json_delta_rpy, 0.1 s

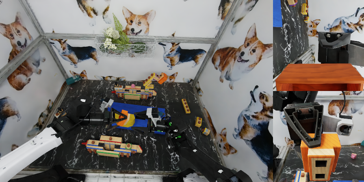R 219 -49 279, 10 99 6, 99 -11 1, 70. L 219 10 284, 17 -94 -30, -3 -31 95, 64. Camera -49 -51 803, 65 0 -76, 2 -100 2

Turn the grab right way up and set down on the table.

{"right": {"position": {"x": 1.1, "y": 8.2, "z": 0.2}, "rotation": {"roll": 0.0, "pitch": 0.1, "yaw": 0.2}}, "left": {"position": {"x": -0.7, "y": -0.7, "z": 0.4}, "rotation": {"roll": -0.1, "pitch": 0.0, "yaw": -0.2}, "grip": 0.25}}
